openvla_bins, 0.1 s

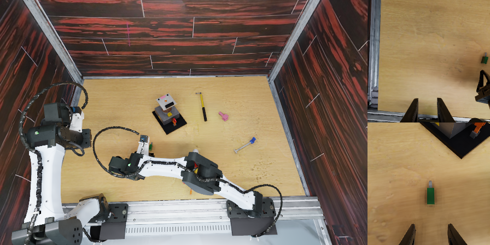R -169 144 940, 6 -25 97, 99 11 -4, 38. L -372 69 770, -5 14 99, 99 -9 7, 26. Camera 936, 1 -50 -86

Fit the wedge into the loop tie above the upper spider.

129 127 134 128 128 128 105 128 128 128 128 128 128 73
